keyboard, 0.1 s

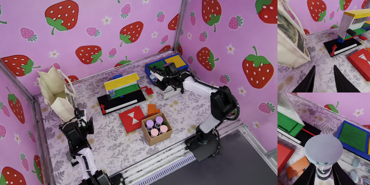R 113 939 706, -49 73 47, 62 -10 78, 35. L -293 934 447, 0 42 91, 100 0 0, 45. Camera 1096, 0 83 56, 100 1 0

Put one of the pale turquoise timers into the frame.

R> a6 r1 s2 i1 e2 j3 x11
